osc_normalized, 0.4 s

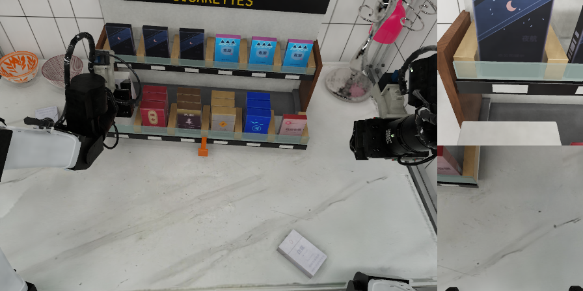R 264 -333 221, 50 -2 -87, -2 -100 1, 70. L 483 178 168, 96 -10 -25, -9 -100 3, 49. Camera -120 3 742, 59 -7 -80, -5 -100 5

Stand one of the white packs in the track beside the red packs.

[0.000, 0.000, 0.000, 0.000, 0.000, 0.000, -0.51, 0.035, 0.004, -0.195, 0.041, 0.105, 0.000, 0.16]
